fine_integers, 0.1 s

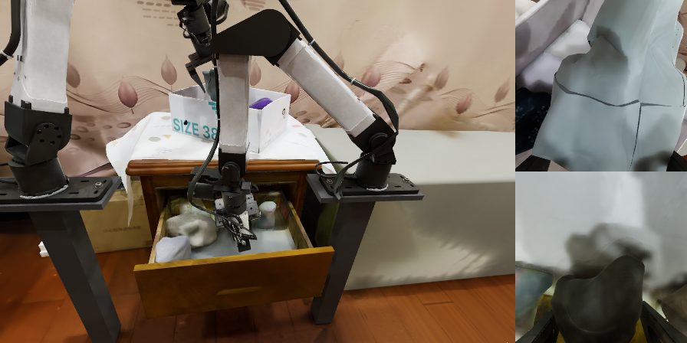R 138 -43 54, 43 -9 -90, -11 98 -15, 73. L 358 8 395, 31 -31 -90, 21 -90 39, 91. Camera -410 -2 523, 86 -14 -49, -13 -99 6
13794,-4304,5447,-1920,26922,-1691,7263,35766,809,39468,27239,3836,3814,9140

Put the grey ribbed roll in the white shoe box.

12807,-4404,7286,-1912,26937,-1723,6643,35706,878,40447,27239,3811,3863,9179
